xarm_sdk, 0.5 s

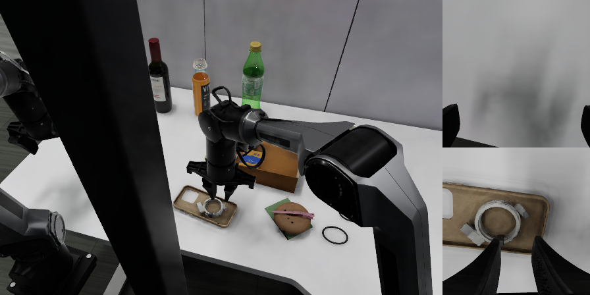R 237 36 73, 1 2 -100, -3 -100 -2, 24. L 211 422 131, 15 8 -99, 23 -97 -4, 99. Camera -183 -91 653, 68 20 -70, 29 -96 0
right.set_servo_cartesian([237.2, 35.8, 73.1, -178.9, -0.7, -1.5])
right.set_gripper_position(207)
left.set_servo_cartesian([211.0, 421.6, 130.8, -177.5, -9.1, 12.8])
left.set_gripper_position(846)

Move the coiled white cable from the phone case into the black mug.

right.set_servo_cartesian([237.3, 35.7, 50.2, -180.1, 0.1, 2.0])
right.set_gripper_position(206)
left.set_gripper_position(850)
